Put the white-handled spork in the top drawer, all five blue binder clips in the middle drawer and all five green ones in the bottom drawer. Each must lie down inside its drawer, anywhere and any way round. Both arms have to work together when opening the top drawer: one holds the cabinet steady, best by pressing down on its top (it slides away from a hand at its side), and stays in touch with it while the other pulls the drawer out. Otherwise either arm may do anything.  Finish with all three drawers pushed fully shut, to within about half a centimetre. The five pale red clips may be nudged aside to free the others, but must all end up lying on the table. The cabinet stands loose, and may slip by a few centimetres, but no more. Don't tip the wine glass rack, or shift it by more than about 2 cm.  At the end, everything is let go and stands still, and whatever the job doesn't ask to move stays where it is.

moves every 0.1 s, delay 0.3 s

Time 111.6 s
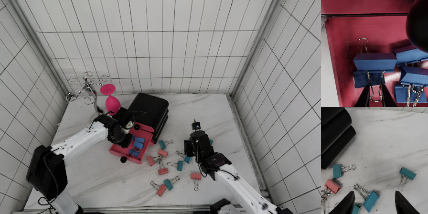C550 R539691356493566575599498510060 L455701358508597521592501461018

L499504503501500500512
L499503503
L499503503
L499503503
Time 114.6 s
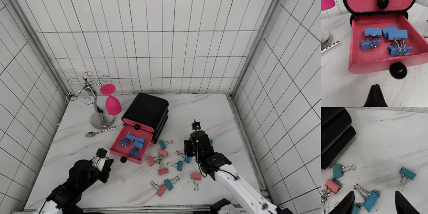C550 R539691356493566575599498510060 L443701336545549575586499449000

L501491506504499499500
L501490505505500499500
L501489506505500499500
L502489505505500499500
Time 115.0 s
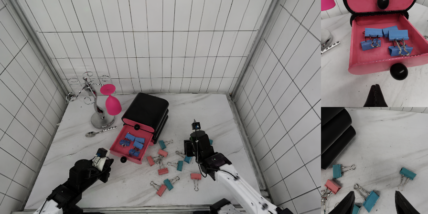C550 R539691356493566575599498510060 L443701336544549575586499450000

L502489505505500499500
L502489505505500499500
L501489506505500499500
L501489505505500499500
L502489505505500499500
L502489505505500499500
L502489505505500499500
L502492508505499499500
L503495511505499499500
L506495515506500498500
L509493519507500497500
L512486524508501496500
L515480527510502495500
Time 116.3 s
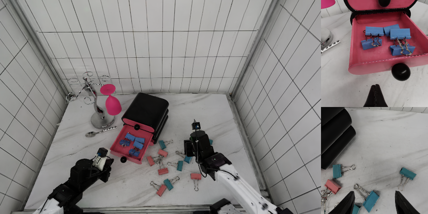C550 R539691356493566575599498510060 L443703337543551575587499450000

L517476532511502495500
L518470537512502495500
L520467545513502494500
L522466550514502494500
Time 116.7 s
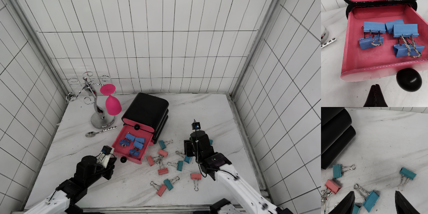C550 R539691356493566575599498510060 L445707341543554573587499450000

L523467554514502495500
L524468555514502495500
L524468555513502495500
L523470555513502495500
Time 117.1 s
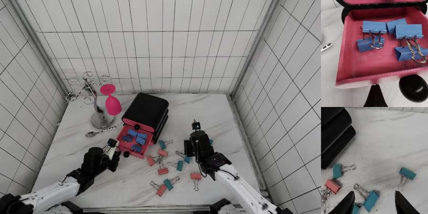C550 R539691356493566575599498510060 L449708351543555572586498450000

L522471552512502495500
L520474550512502496500
L517475543511501496500
L515477539510501497500
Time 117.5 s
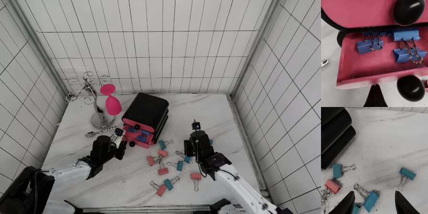C550 R539691356493566575599498510060 L455707365544553572586498449000

L511479531510501497500
L509481527509501498500
L506484520508501498500
L504486517506500499500
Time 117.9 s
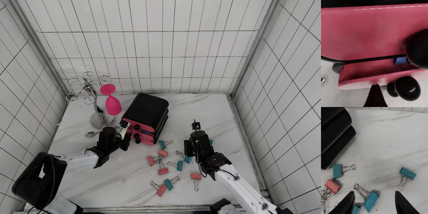C550 R539691356493566575599498510060 L460705375544551574586498449000

L503487514506500499500
L502488512506500499500
L501490510505500499500
L501490510505499500500
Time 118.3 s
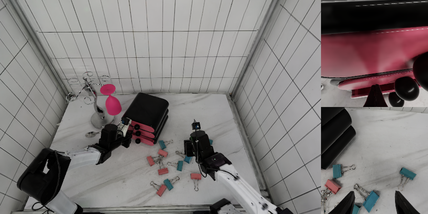C550 R539691356493566575599498510060 L461705378545550574586498449000

R493504501501502500500 L494491494503499501500
R487508502503505500500 L487493477501498502500
R468514502506508500500 L482490466502498502500
R455518502508511500500 L481487464502498501500
R438517503512515502500 L479486478502497501514
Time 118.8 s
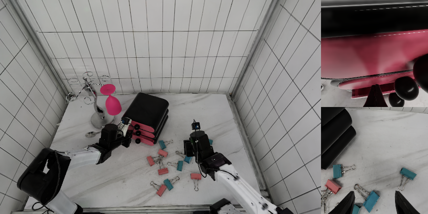C550 R537691356493565575599498511060 L460705377544551574586499450000

R431510508517519505500 L476490488501495501507
R426505511521522506500 L463492488498494502511
R425500513524524508500 L450493483495492502505
R431506508522524504500 L434489477493488503519
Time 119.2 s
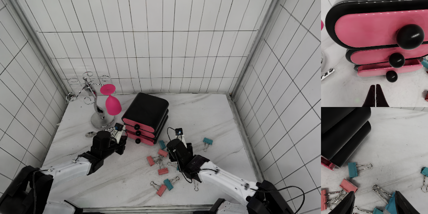C550 R518700354496563577599494510060 L454701367542551575587500451005

R438513503520523500500 L426488473492487503514
R445517502518521497500 L421486473491486504521
R450519502517519495500 L420485473490486504515
R467519506514516494500 L430486474489488503518
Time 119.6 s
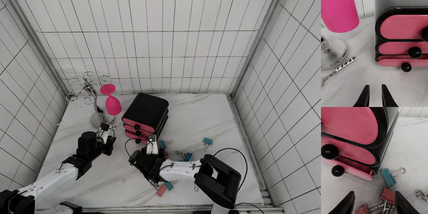C550 R488705356505550587600496496060 L436695363531553579593499464023

R481517508512513493500 L438483477491491502511
R502513509508510491500 L459489482493496501509
R510510508506507491500 L474493486494500501500
R514507505504505492500 L493495493497504500500
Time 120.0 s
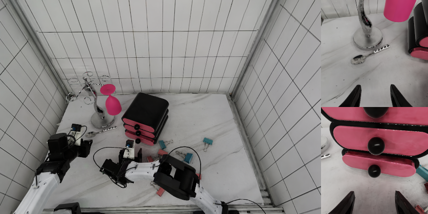C550 R466712357517538591598501481060 L407690356510560579599499488048

R513505504503504492500 L501494498500505501500
R511506503502502494500 L500496503501503502500
R510507503500502496500 L498498506502501502500
R510508502500501495500 L498497507503501502500
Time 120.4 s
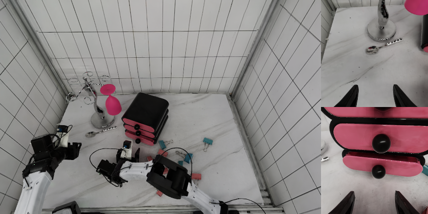C550 R464714359522534591597501476060 L398689351506566575600498494054

R510508501500501494500 L498495507503501502500
R510508500500501494500 L498494506504501503500
R509507499499501494500 L498494506504501503500
R509507499499501494500 L497493506504501503500
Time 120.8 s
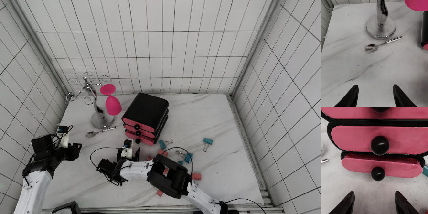C550 R465714360523534591597502475060 L398690351506568573600498493054

R509507499499501493500 L497493506504501503500
R509507499499501493500 L497493506504501503500
R509507499499501493500 L498493506504501503500
R509507499499501494500 L498493506504501503500
R509507499500501494500 L498493506504501503500
R509507499500501494500 L498493506504501502500
R509507499499501493500 L498493506504501502500
R509507499499501493500 L498494506504501502500
R508509504499501494500 L499494506504501502500
R507510510500502496500 L499494506503501502500
R508513516499502495494 L499495505503501502500
R509516521498502495494 L498495505503501502500
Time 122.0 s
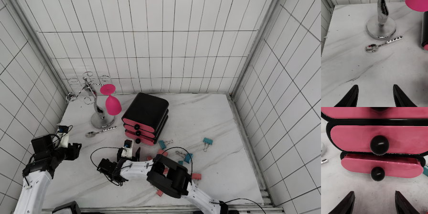C550 R465714361523534591597503475060 L398690351506568574600498494054

R509518524497502494494 L498495505503501502500
R508520525497501494500 L498495505503501502500
R508520520497500493494 L499495505503501502500
R508520515497500493495 L499495505503501502500
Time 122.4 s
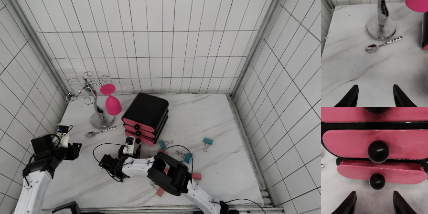C550 R466714366525534591596504473054 L398690351506567574600498494054

R508520508497499492500 L499495505503501502500
R509521503497499492500 L498495505503501502500
R508518500497499492500 L498495505503501502500
R509517500498500493500 L498495504503501502500
